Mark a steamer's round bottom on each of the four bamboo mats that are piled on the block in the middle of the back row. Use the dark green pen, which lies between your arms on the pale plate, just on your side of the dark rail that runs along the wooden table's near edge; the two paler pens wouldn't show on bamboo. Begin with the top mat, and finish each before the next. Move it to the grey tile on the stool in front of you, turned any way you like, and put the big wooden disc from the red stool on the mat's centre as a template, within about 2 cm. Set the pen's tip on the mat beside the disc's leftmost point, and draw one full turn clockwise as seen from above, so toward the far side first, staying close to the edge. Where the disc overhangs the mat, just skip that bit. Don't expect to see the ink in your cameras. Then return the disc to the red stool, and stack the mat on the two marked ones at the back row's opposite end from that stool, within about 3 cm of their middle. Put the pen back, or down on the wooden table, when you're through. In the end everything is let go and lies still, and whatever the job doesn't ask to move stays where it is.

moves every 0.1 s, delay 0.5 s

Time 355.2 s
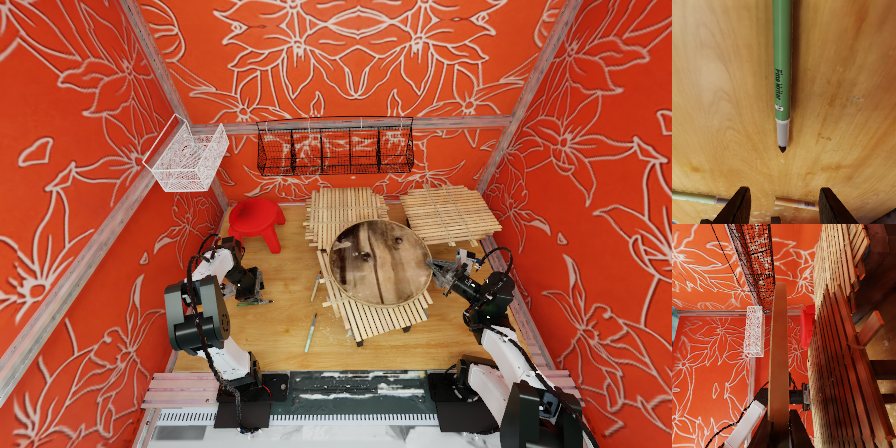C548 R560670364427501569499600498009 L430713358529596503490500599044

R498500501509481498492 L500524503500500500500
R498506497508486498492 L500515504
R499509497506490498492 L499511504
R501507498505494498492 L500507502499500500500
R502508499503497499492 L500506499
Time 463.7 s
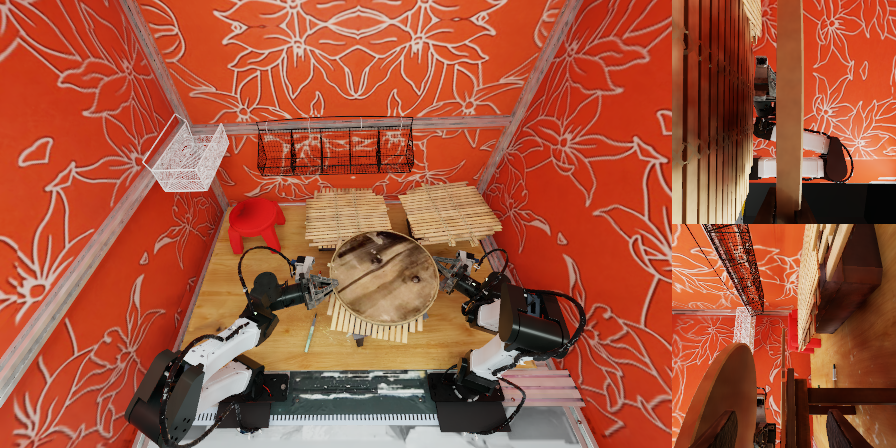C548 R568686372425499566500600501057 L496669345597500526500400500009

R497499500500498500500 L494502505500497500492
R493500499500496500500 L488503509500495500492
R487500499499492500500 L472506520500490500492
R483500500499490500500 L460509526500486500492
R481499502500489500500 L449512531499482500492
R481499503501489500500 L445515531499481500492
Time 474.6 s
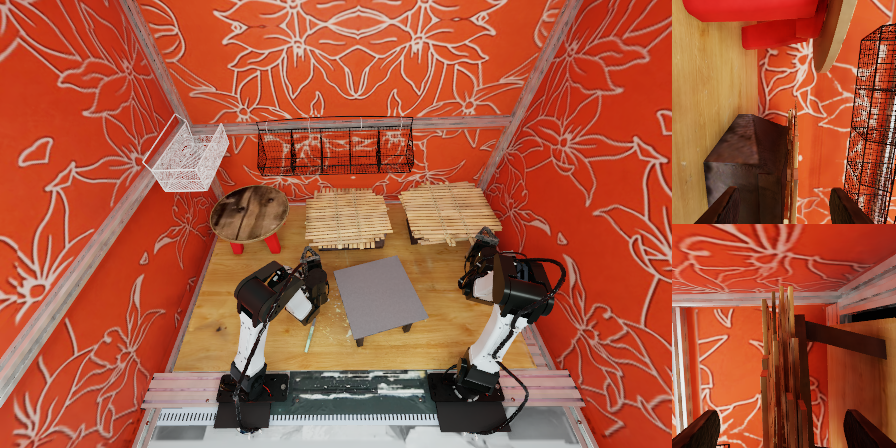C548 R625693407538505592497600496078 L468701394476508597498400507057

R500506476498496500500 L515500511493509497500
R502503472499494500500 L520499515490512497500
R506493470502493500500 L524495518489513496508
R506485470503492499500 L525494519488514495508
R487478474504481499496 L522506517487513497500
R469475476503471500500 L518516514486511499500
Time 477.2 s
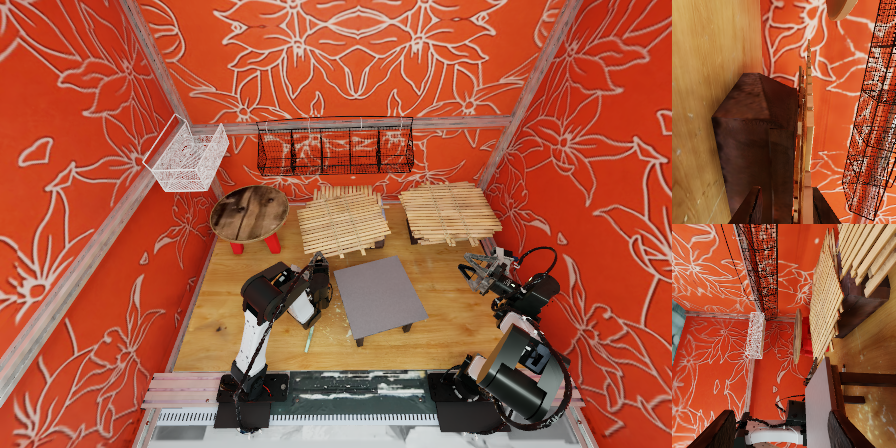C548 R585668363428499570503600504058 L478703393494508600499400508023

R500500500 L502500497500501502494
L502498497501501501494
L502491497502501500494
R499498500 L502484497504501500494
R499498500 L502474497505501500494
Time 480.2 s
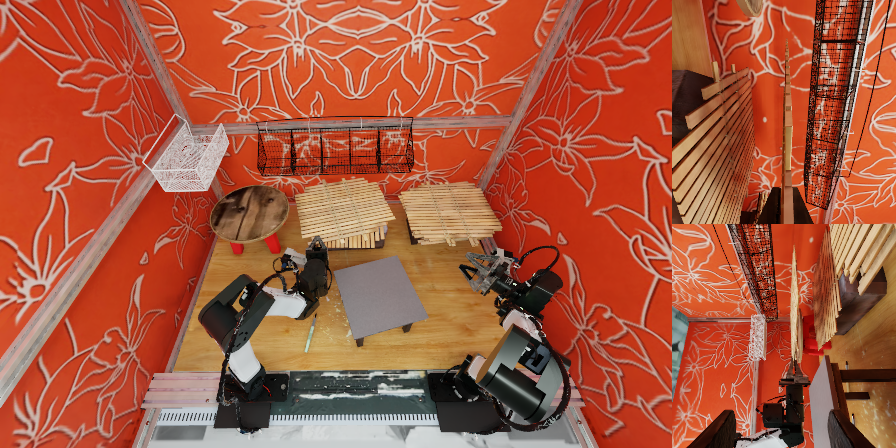C548 R587669363428500570500600500058 L479678392495500600500400500007

L501504488499527503495
L505507484499535504495
L513507480499541504495
L522510476499546505495
L527512473498549505495
L529514470498550506495
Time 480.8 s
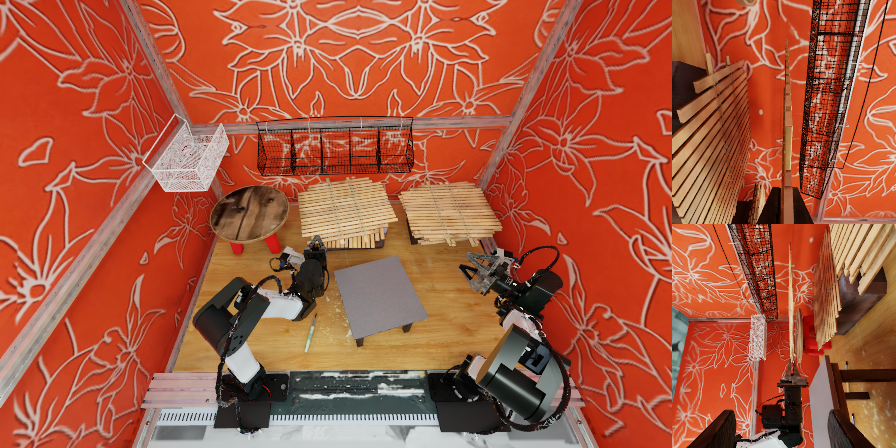C548 R587668363428500570500600500058 L477676391506499600498400499007

L530516468497551506495
L530516465497553505495
L529516465497554505495
L528514468497555504495
L525513469498555504495
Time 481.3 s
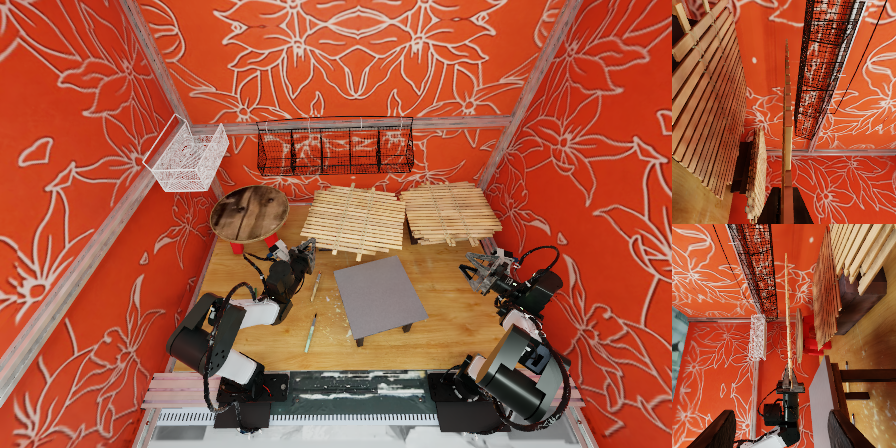C548 R587668363428500570500600500058 L477674386549497587498400497007

L520515470498550503495
L515517471496545503495
L510529474493536503495
L505539478490529502495
L501549483488518502495
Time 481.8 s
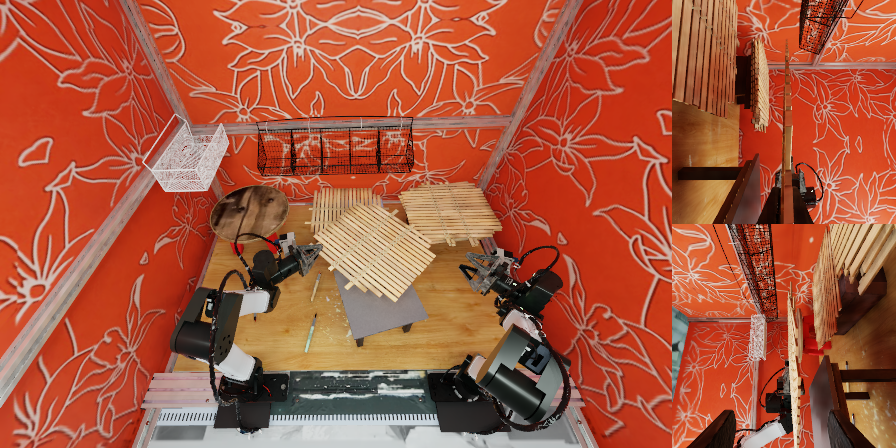C548 R587668363428500570500600500058 L485674379589498546500400497007

L498553486487510502495
L496544491488504502495
L496539493488502502495
L496530496490501502495
L496524499491501502495
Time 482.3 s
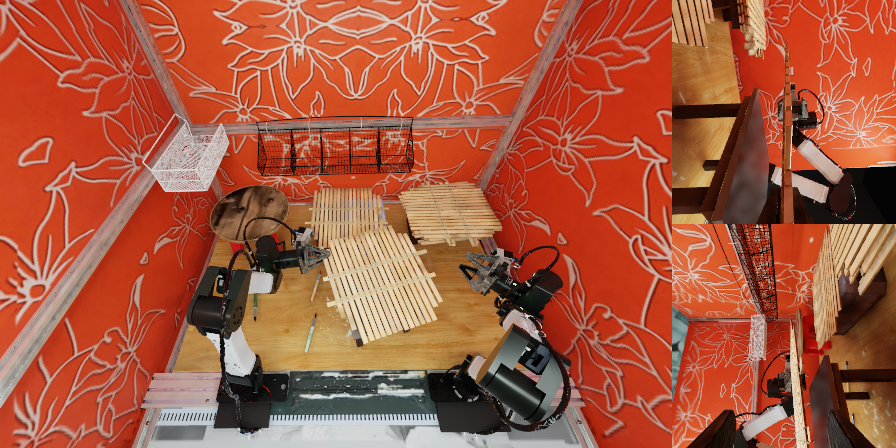C548 R587668363428500570500600500058 L490680373600500505500400497007

L496515499495501501495
L496508499498501501495
L496509499497501501540
L496510499496501501540
L496510499496501501540
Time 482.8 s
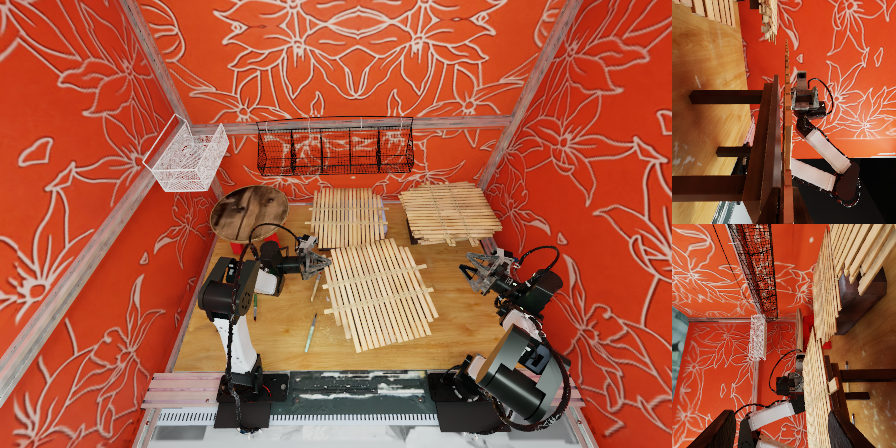C548 R587668363428500570500600500058 L490686372600500502500400498007

L496512498495501501524
L496513498493501501516
L497514498493501501505
L497514499492501501500
L499514499493501501500
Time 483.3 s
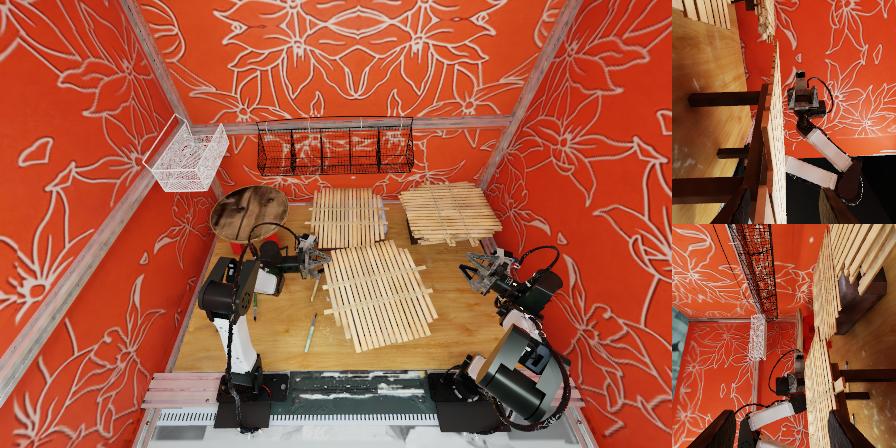C548 R587668363428500570500600500058 L490684372600499502499400494052

L499513499493500501500
L500510499494500501500
L500507499496500501500
L494510497494496501500
L489514495493493501500
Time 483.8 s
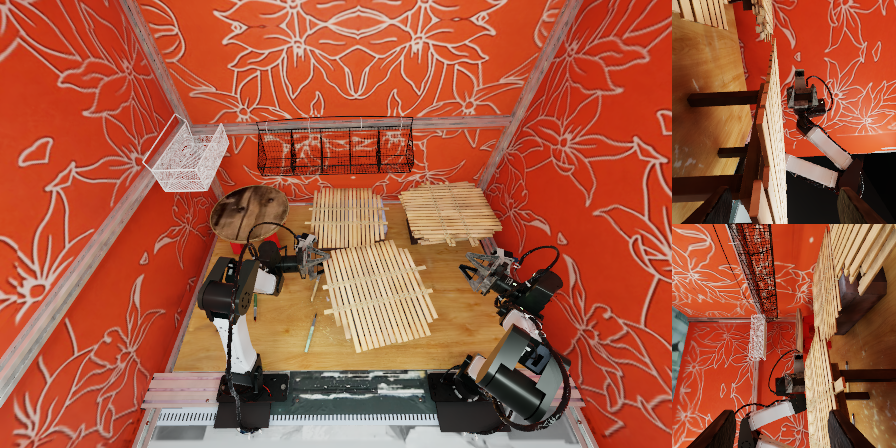C548 R587668363428500570500600500058 L489685372600499502499400495068

L477511497495485501500
L469503501499480501500
L465489505506476501500
L466478507512475501500
L471479515513469501500
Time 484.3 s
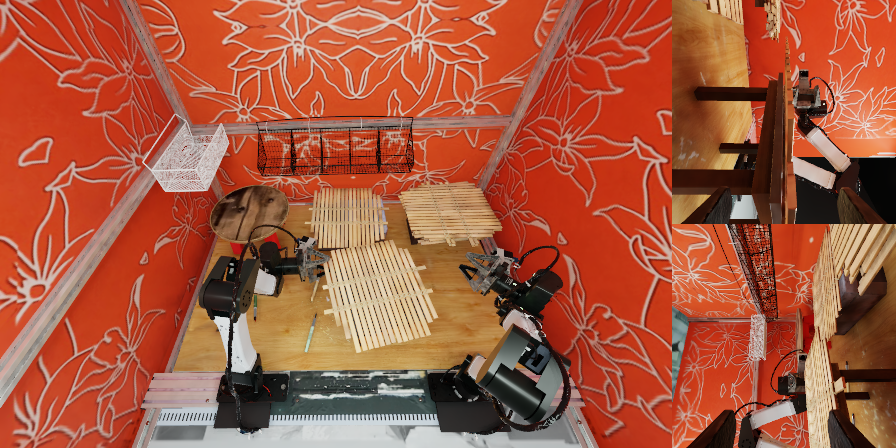C548 R587668363428500570500600500058 L488689370600501503501400504068

L473484523511462502500
L473488531509455502500
L470487538508450502500
L468484540509449502496
L464483540509448502500
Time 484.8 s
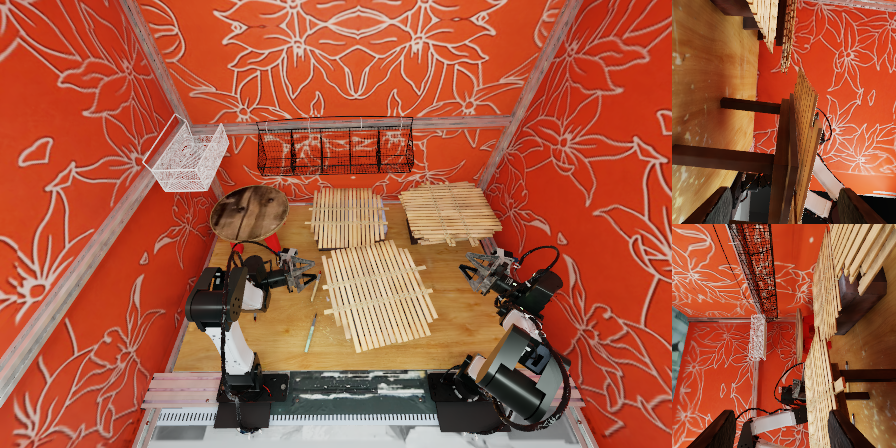C548 R587668363428500570500600500058 L475691370595503531500400508068

L459481539509448501500
L455479537509447501500
L453478533510447500500
L452478531510447500500
L451477530510446499495
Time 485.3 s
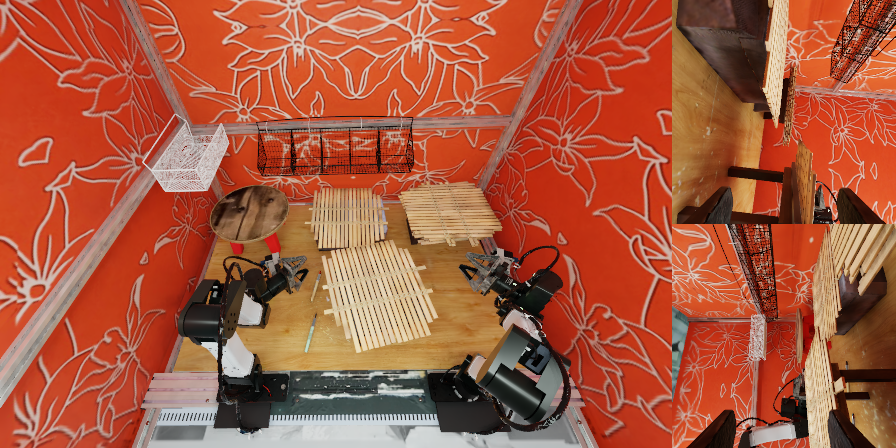C548 R587668363428500570500600500058 L467694379566509574502400510065

L451476528510445499495
L452476522511444498500
L452481516509443498500
L456485509508447497500
L460487504507451497500
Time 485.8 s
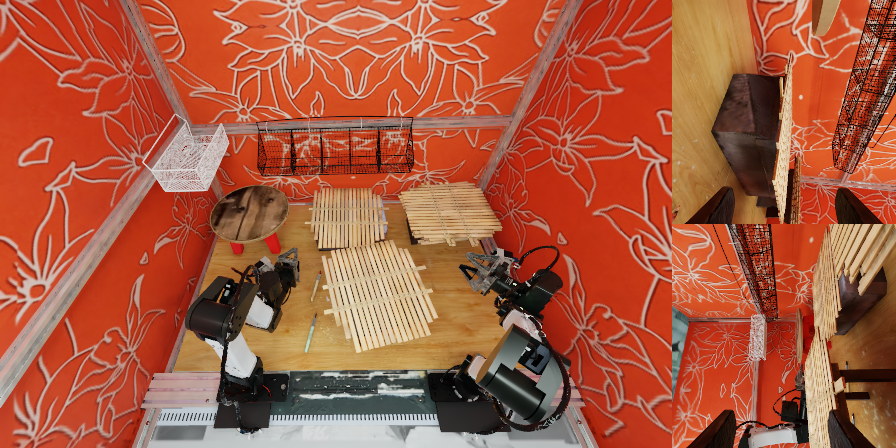C548 R587668363428500570500600500058 L456696390515511598504401510062

L467491501505462497500
L474494500504472498500
L482496500502482499500
L487496501502489499500
L492495501502493499500
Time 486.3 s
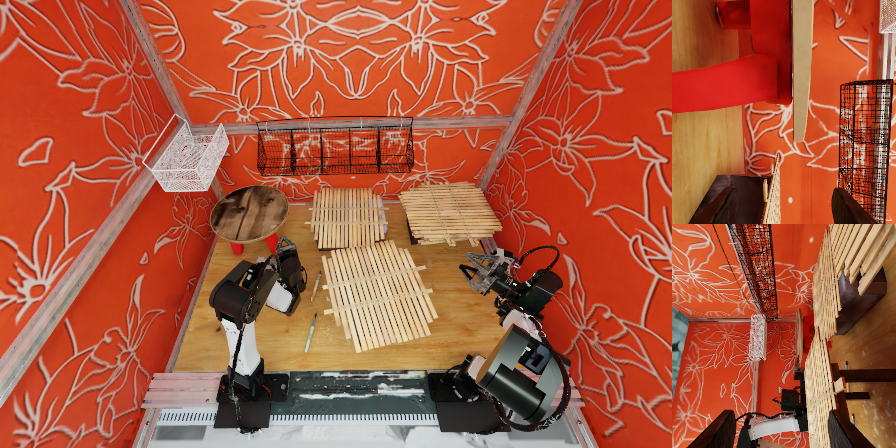C548 R587668363428500570500600500058 L444692400456503590501400503060

L494495501502495499500
L497495501501497499500
L499496501501497499500
L499495501502497499500
L499494501502497499500
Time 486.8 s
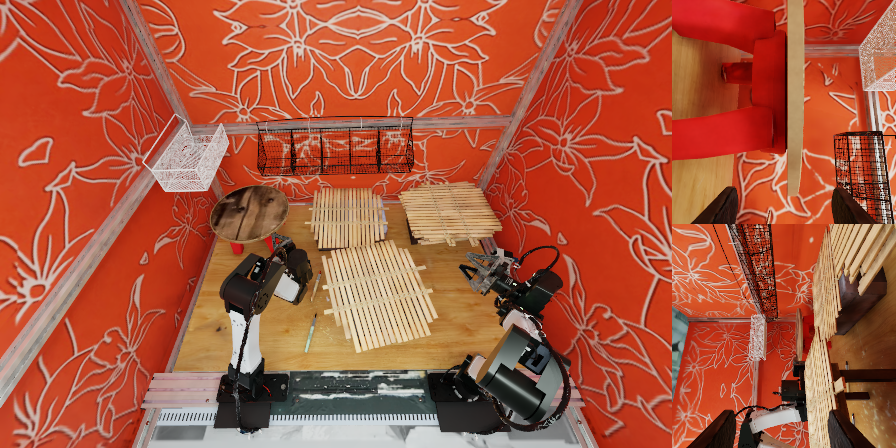C548 R587668363428500570500600500058 L438692401438501579500400501060

L499495500
L499498499
hold
hold
hold
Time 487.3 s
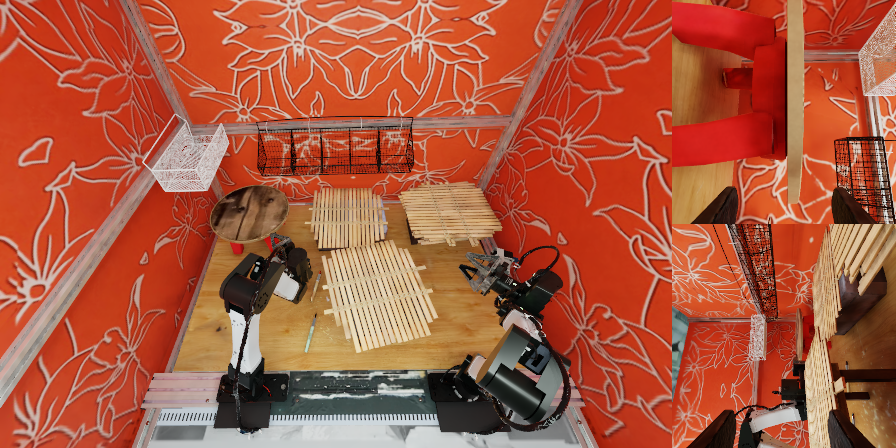C548 R587668363428500570500600500058 L437691402436501577500400501060

hold
L500501504500502500500
L499503508499503501500
L496503515498503501500
L492504521498503501500
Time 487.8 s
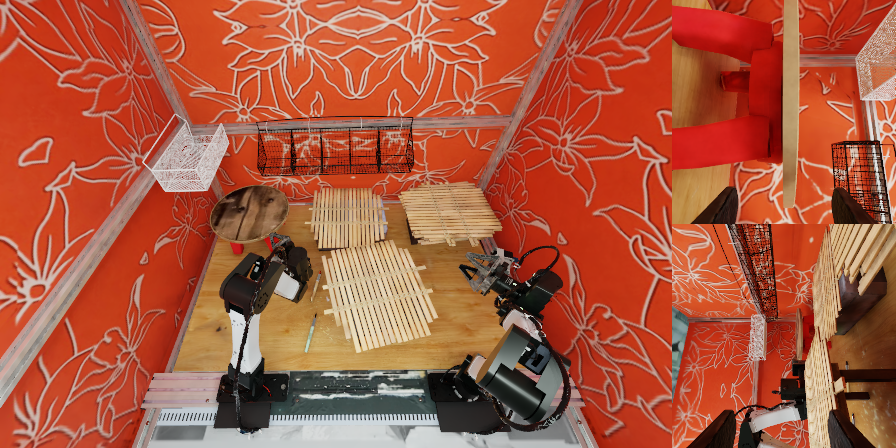C548 R587668363428500570500600500058 L437691401435501576500400501060

L490504524498503501500
L490505524498503501500
L493504519498503501500
L495503514499503501500
L499501508500502501460
L501500505500502500460
L502495504501502500461
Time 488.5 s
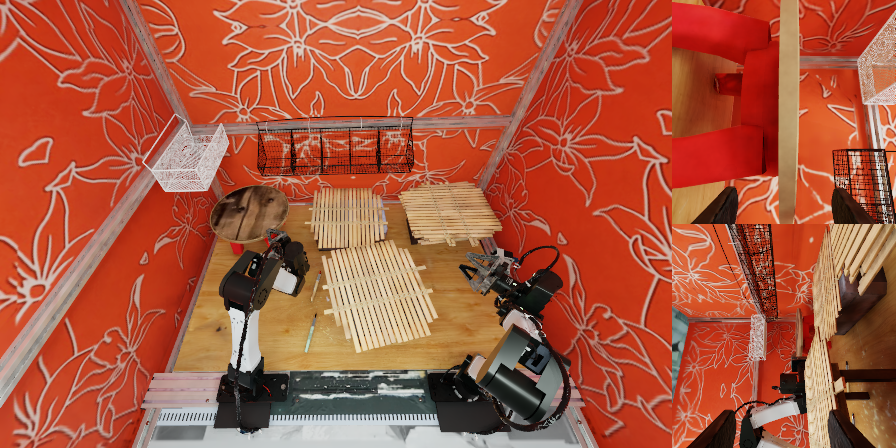C548 R587668363428500570500600500058 L432690407434501575499400500060

L502490503501502500480
L502481503500502500492
L502470503500502500492
L502460502501502500492
L502453502502502500492
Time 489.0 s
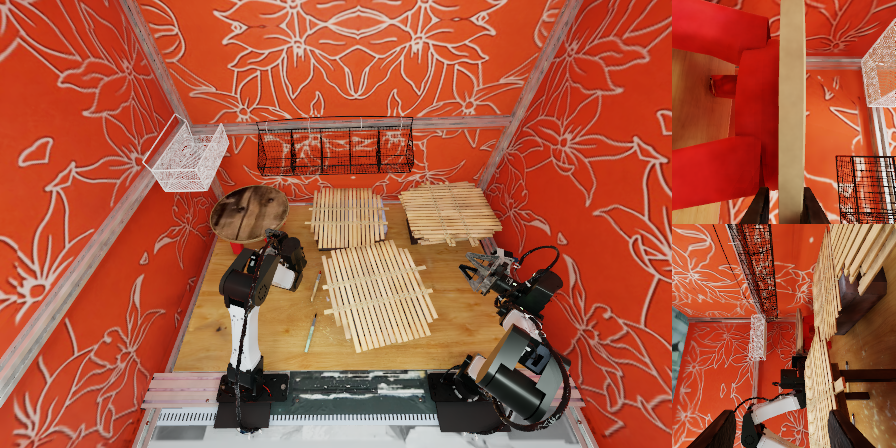C548 R587668363428500570500600500058 L431690410434500575499400500009

L502453502505502499492
L502453502508502498492
L502458502510502497492
L501460502512501497492
L501461502513501497492
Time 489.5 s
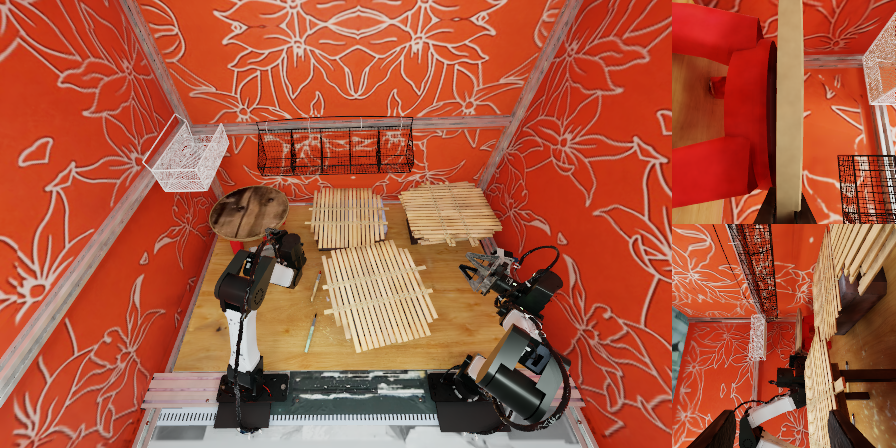C548 R587668363428500570500600500058 L431687410434505575501400507009

L501461502514501496492
L501461502514501496492
L501461502514501496492
L501463501513501497492
L500470501511500497492
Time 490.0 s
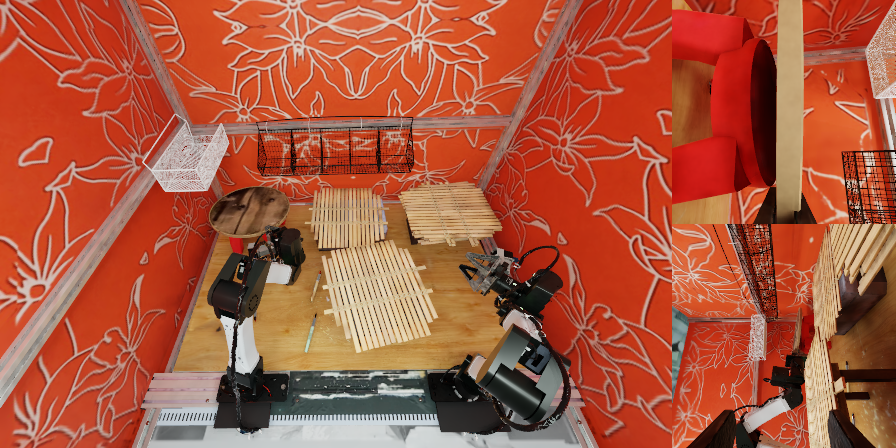C548 R587668363428500570500600500058 L431685410435507576503401512009

L500481500509500498492
L500491500505500499492
hold
hold
L500503500
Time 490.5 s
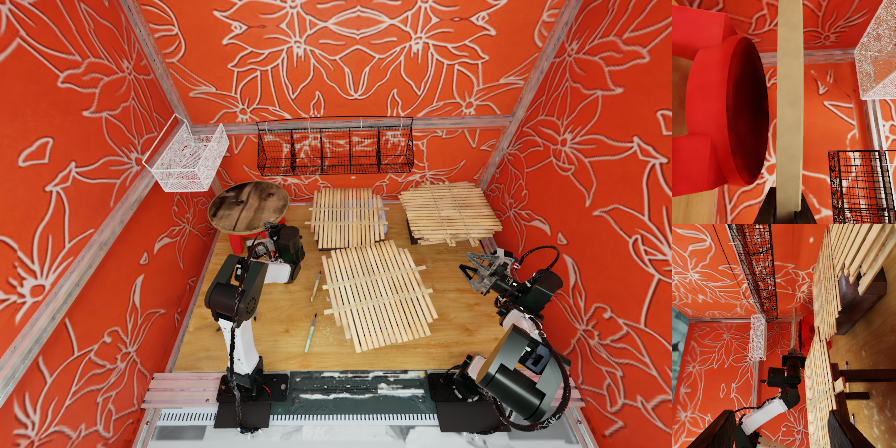C548 R587668363428500570500600500058 L431678411436503577501400505009

L499503500
L500504500
L500504500
L499504500
L500504500
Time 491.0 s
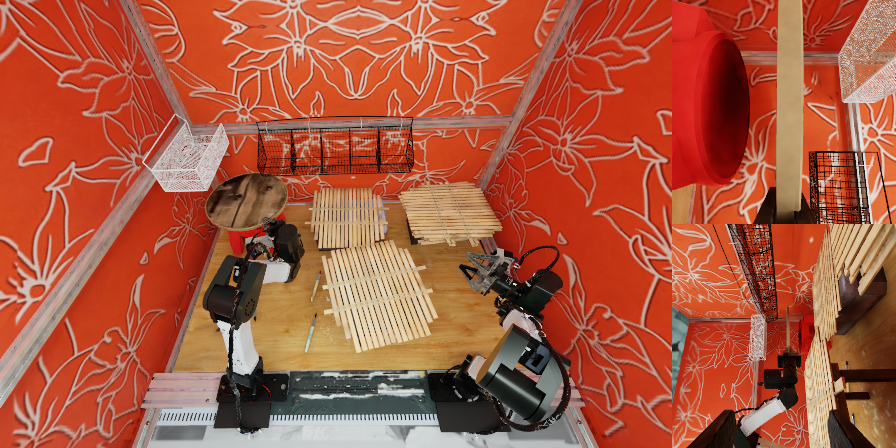C548 R587668363428500570500600500058 L431675411436500577500400500009

L500504500
L500504500
R498499499500502501500 L503503496499504500492
R496499498499505501500 L507503492499509500492
R490500495499511501500 L516502480499520500492
R485503492497516503500 L526497471501531500492
R481508489495519504500 L537491464504540499492
R484512490494522506500 L545487463506547498492
R489518493493521507500 L552488465506549497492
R494523496492519508500 L557488465506551497492
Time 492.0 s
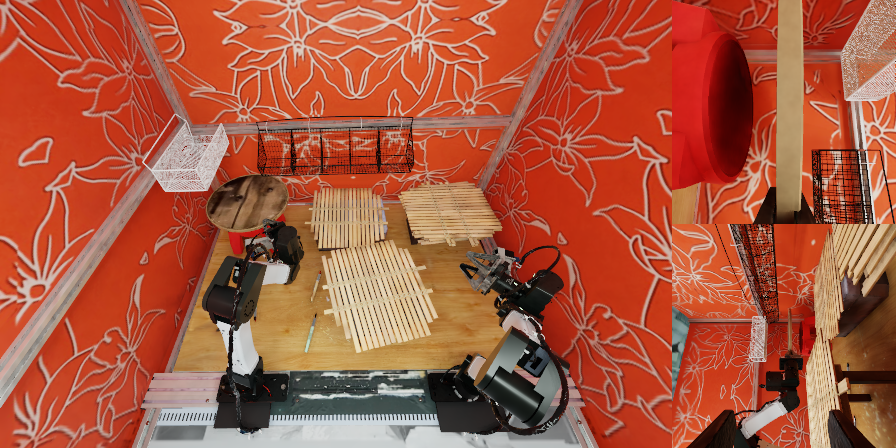C548 R586666363431500572502600502058 L432678408440502580501400503009

R498525501491514508500 L558489466506549497492
R499524503490510507500 L559492465504549498492
R500521505491506505500 L560494465503548498492
R499517505493503504500 L560494464503547499492
R501515504495502503500 L560492463503547498492
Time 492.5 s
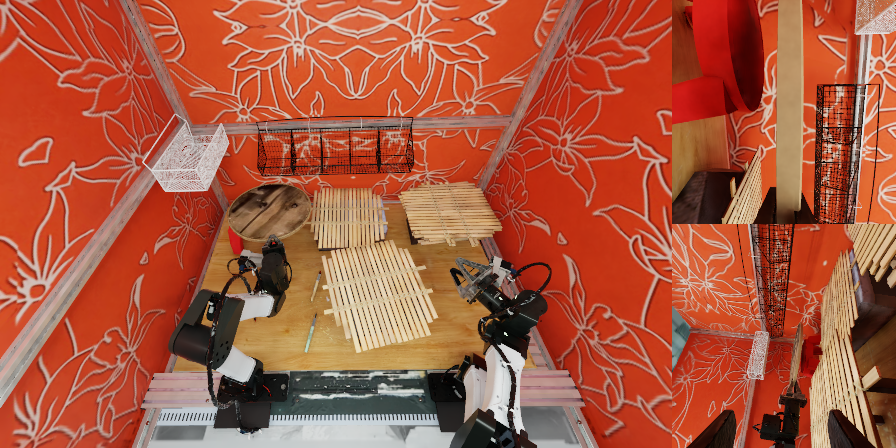C548 R575662355445495584505599510058 L443678392486503599502400504009

R501513503496501502500 L559490461503546498492
R501513502496501502500 L557487460503546498492
R501512502496501502500 L556485459503547498492
R501512502496501502500 L555483460503547498492
R500511502497501501500 L554479463503546498492
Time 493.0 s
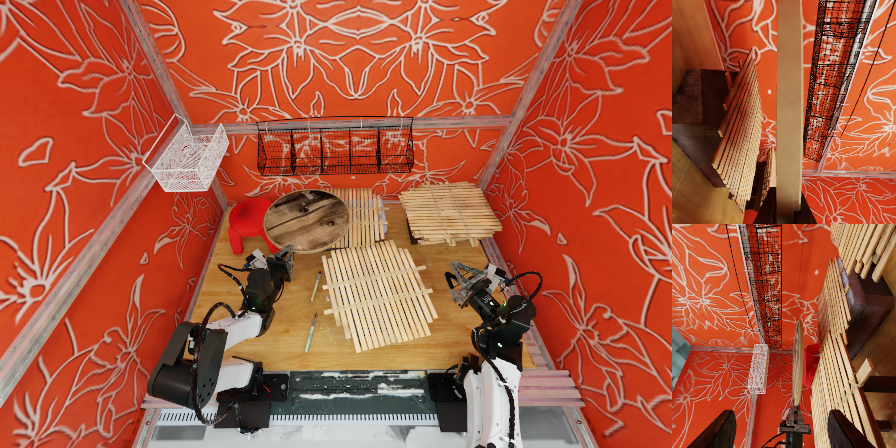C548 R573665355450497587501600504058 L462677380539503592501400502009

R500510502 L550477467504544498492
R500506501 L546480468503541499492
R501503501 L538486471501535499492
L531490474500529500492
L521494482499521500492
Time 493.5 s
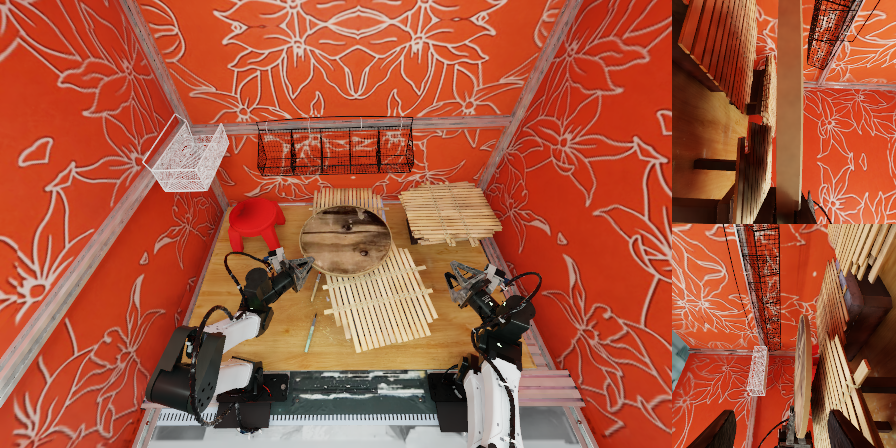C548 R574667356451498587501600502058 L480676368580502560501400503009

L514497488499514500492
L508500494498509500492
L506501497498505500492
L505500498498504500492
L504499499498503500492
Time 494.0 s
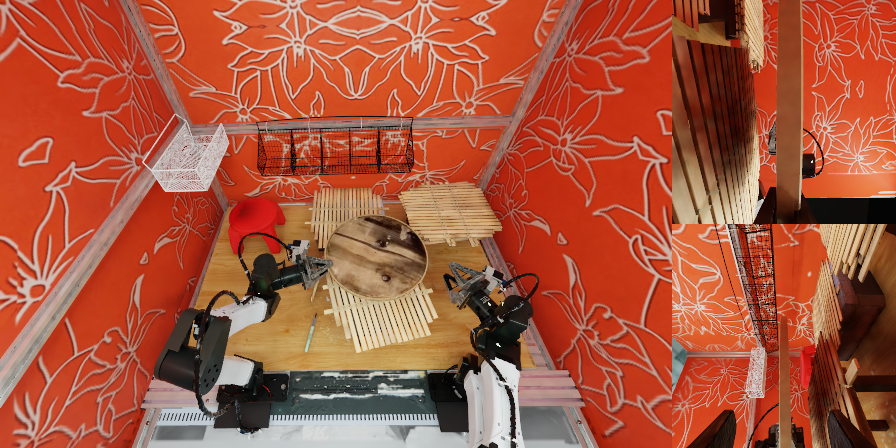C548 R574668356452499588500600500058 L493669360597499525500400498009

L504499499498503500492
L504499500498503500492
L504500500
L503502500
L501502499
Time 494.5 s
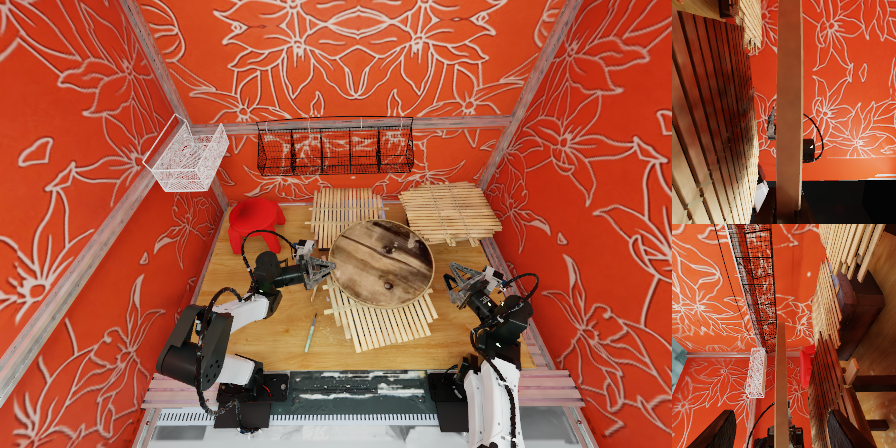C548 R574669356452500588500600500058 L494670359598500520500400499009

hold
hold
hold
hold
hold
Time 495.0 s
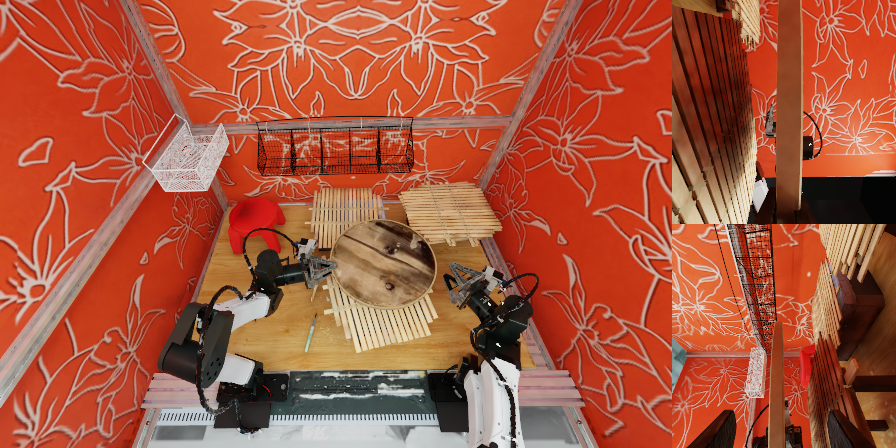C548 R574669356452500588500600501058 L495669359599499517500400499009

hold
hold
hold
R497494500502499499500
R495489501504498499500
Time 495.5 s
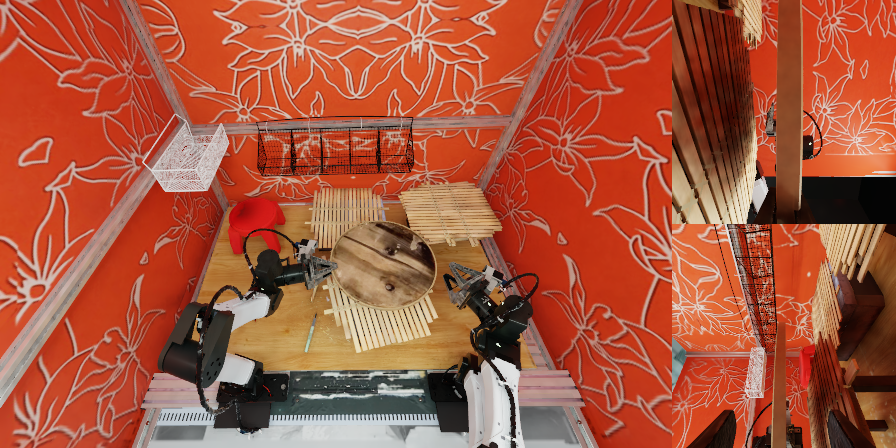C548 R574669356452500588500600501058 L495670358599500517500400501009

R489485502506495498500
R485481503507493498500
R480481503506490498500
R478480503506489498500
R478482503505490499500
R479485503505490499500
R485490502504493499500
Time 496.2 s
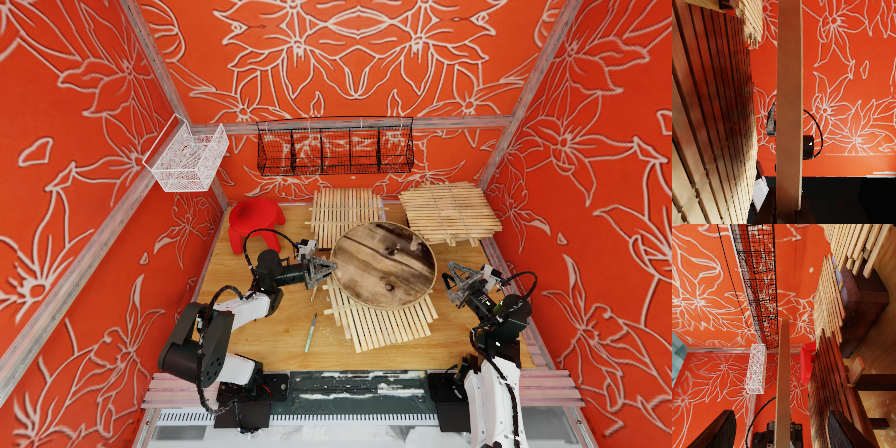C548 R571668357447499585501600502058 L495670358599500517500400501009

R490494501502495500500
R494495500501498500460
R496497499500499500460
R498497500501500500462 L500500500501500500508
R499496500501500500481
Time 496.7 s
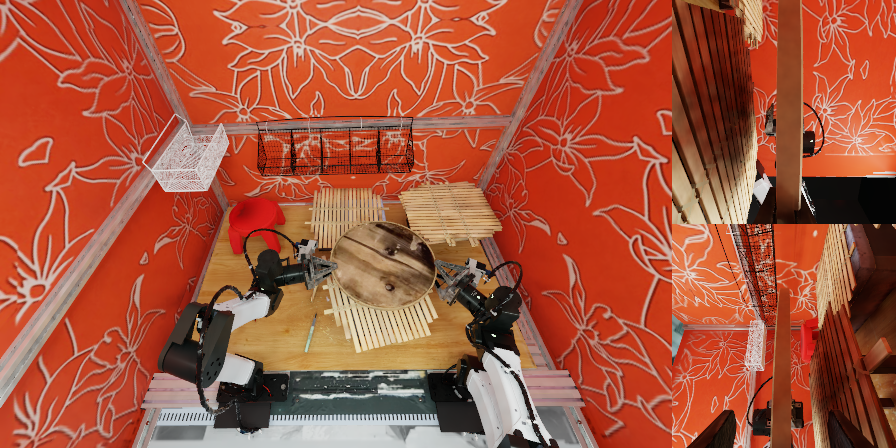C548 R562669358436500577500600501058 L495670358599500517500400501009

R499496500501500500492 L500500500501500500514
R499496500501500500492 L500500500500500500512
R499496500501500500492 L499504498498500500525
R499495499 L498509496496500501518
R499494499 L497515492493501502526
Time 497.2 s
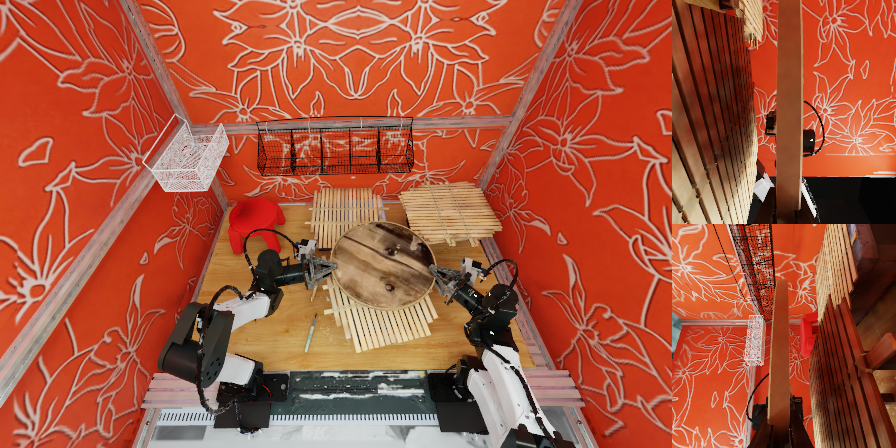C548 R561669358434500575500600500009 L495670358599500517500400500009

R499492499 L495523489490503503517
R500493500 L487526486489504503516
R500493500 L479531484488505504508
R500493500 L469533484486502504505
R500492500 L463535485484501505500
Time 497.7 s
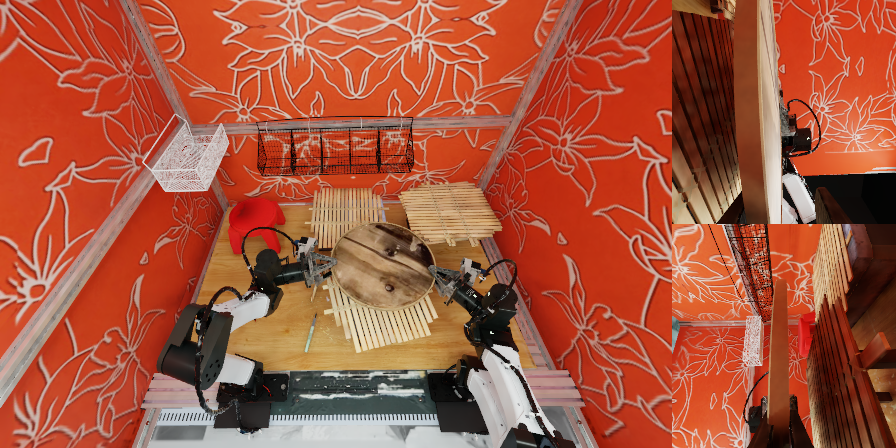C548 R561670358434501576500600499009 L495667358599498517498400496047

R500493500 L464529493486495505500
R500493500 L467522500489491504500
R500494500 L473531499485487506500
R500494500 L475543499480484508500
R500494500 L476555498475482512494
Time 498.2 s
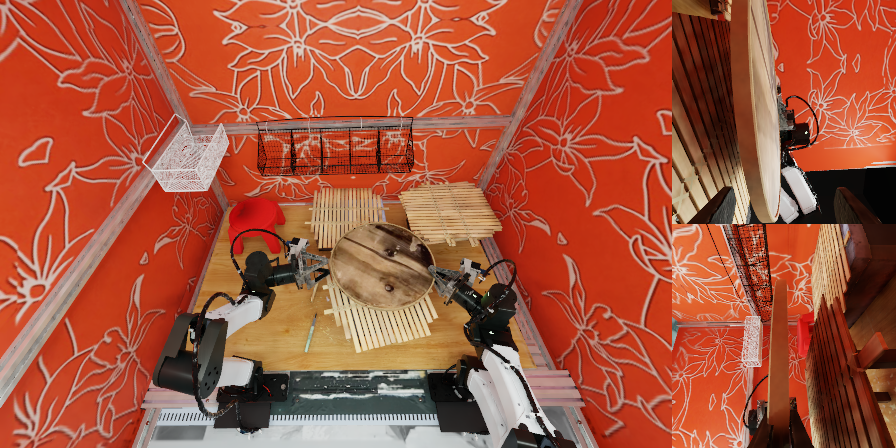C548 R561670358435501576500600498009 L486666356598498518499400494064

R500494500 L475564500471480514494
R500494500 L472570500468479518494
R500495500 L469569499468480521500
R500495500 L465567495468482527500
R500497500 L462568489467484531500
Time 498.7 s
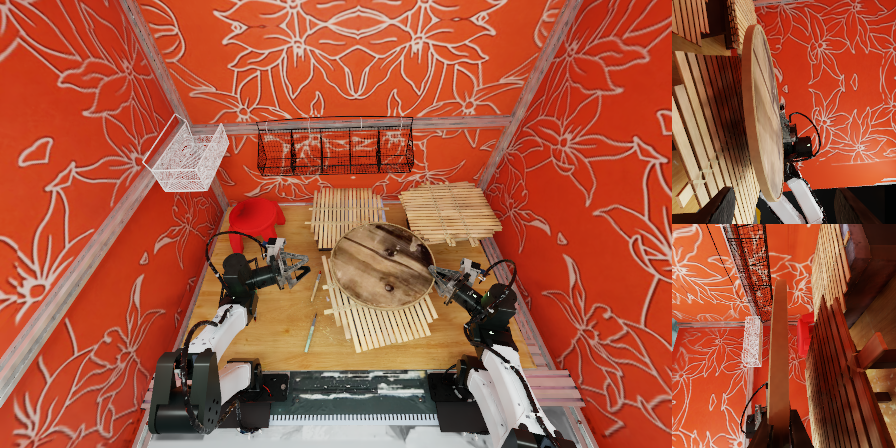C548 R561670358435501576500600498009 L474664357593503536506401491062

L457572481463489537494
L453576473459494540494
L450577465455502543495
L448574456453509544500
L449567449452518542500
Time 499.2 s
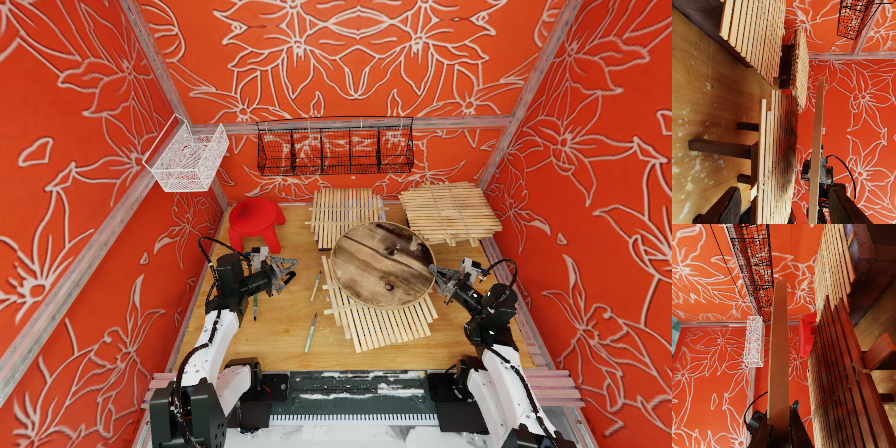C548 R561669358435500576500600500009 L462675361575533557530406514056

L449560444451523539500
L452552441450528534494
L455544440449531530494
L463537442453530522495
L470531443456527516500
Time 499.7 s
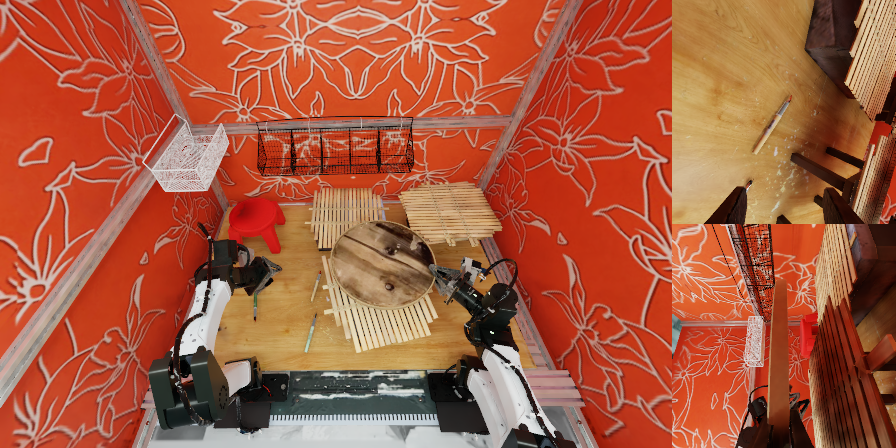C548 R561669358435500576500600500009 L442690363542581542570442542049

L481528446463521510500
L489527450469515506500
L496523454474509502500
L500522456476505500500
L502520457477503498500
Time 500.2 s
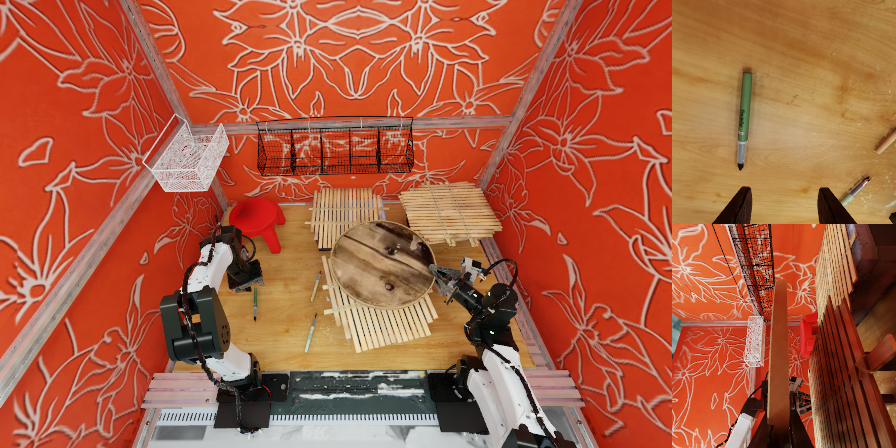C548 R561669358435500576500600500009 L425703359511599499595489530042

L504519457478502498500
L505516457478502497500
L505515457478501497500
L506514457478501497500
L506514457478501497500
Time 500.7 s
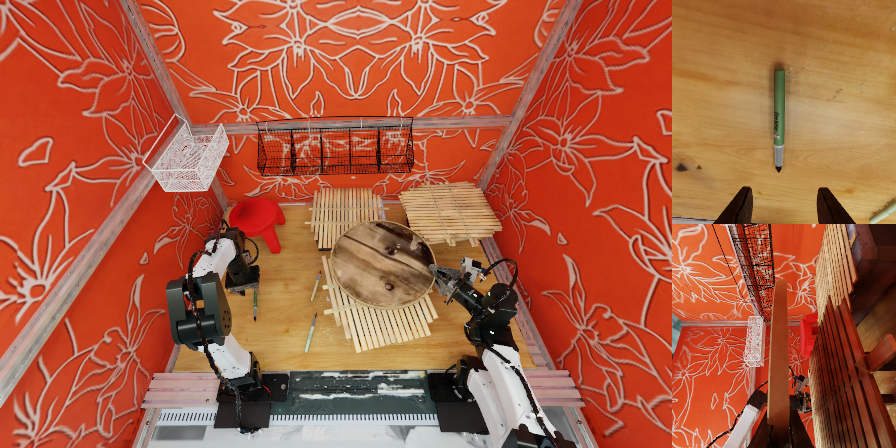C548 R561669358435500576500600500009 L422708357504599490598499521042

L505511459480501498500
L504503467484501498500
L503497476489500499500
L503496483492500499500
L503497487494500499500
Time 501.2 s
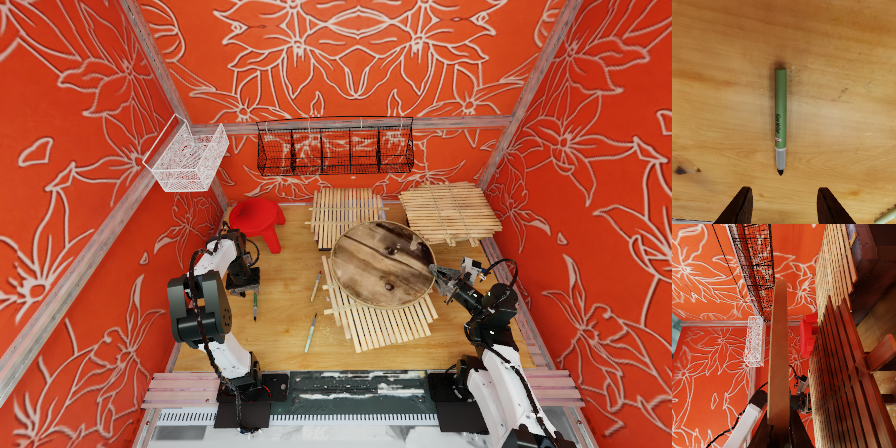C548 R561669358435500576500600500009 L422711355504599485598499520042

L502498491496500499500
L501499495
L501500497
hold
hold
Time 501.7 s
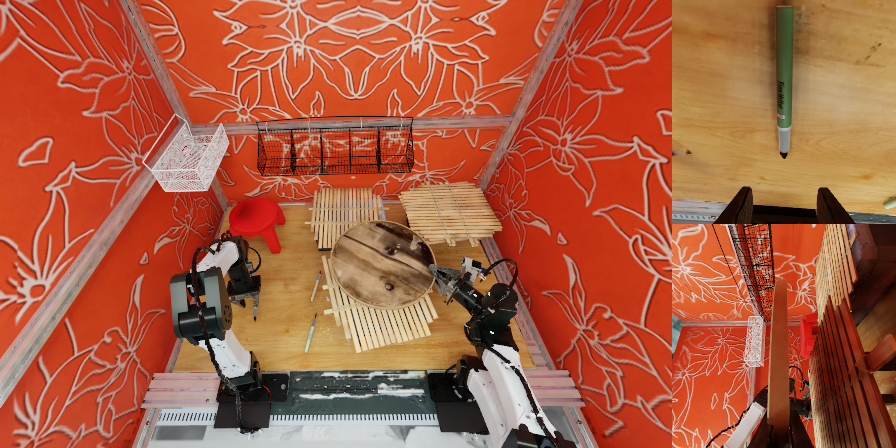C548 R561669358435500576500600500009 L423712348505596474598500519042

hold
hold
hold
R500502500500497500492 L499505506502500500500
R499503501500494500492 L498511510504500501500
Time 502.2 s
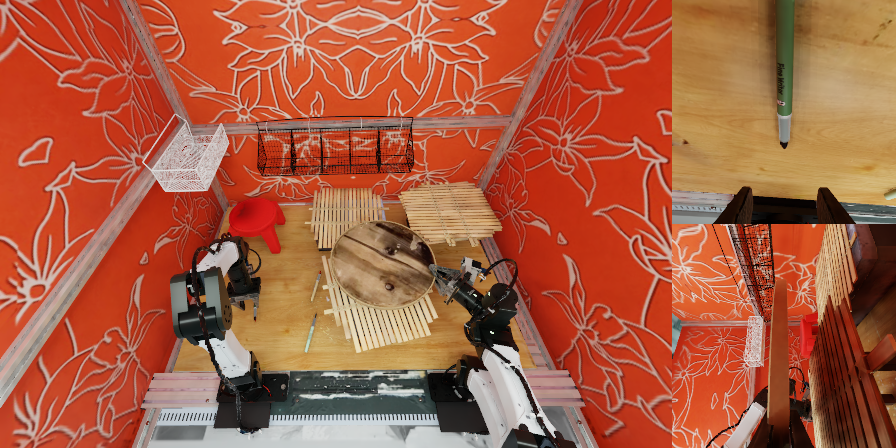C548 R561669358435500576500600500009 L423712346505596472598500519042

R499506500500487499492 L498520512505500501500
R499509500501482499492 L498528513505500501500
R499509497502477499492 L498532511504500501500
R497505492506474498492 L498533511504500501500
R495505489507475498492 L498527508503500500500
R494505487508478497492 L498522507
R495512488506484498492 L498514507503500500500
